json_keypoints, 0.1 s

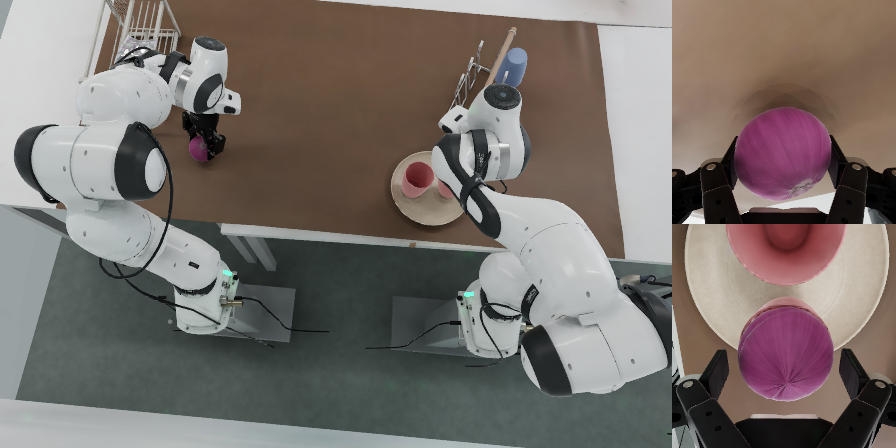R 290 -257 127, -1 0 -100, 100 7 -1, 87. L 346 448 29, -36 25 -90, -58 -81 0, 68. Camera -217 21 1193, 31 2 -95, 8 -100 1
{"right": {"points": [291.3, -256.7, 247.0, 236.2, -260.6, 127.7, 343.2, -253.1, 126.3]}, "left": {"points": [389.3, 417.2, 136.5, 320.8, 411.6, 28.6, 372.2, 483.5, 28.5]}}

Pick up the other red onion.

{"right": {"points": [293.0, -255.7, 280.4, 237.7, -259.4, 161.2, 345.0, -251.6, 159.7]}, "left": {"points": [391.5, 413.9, 181.7, 333.0, 420.3, 74.3, 361.0, 460.1, 72.5]}}
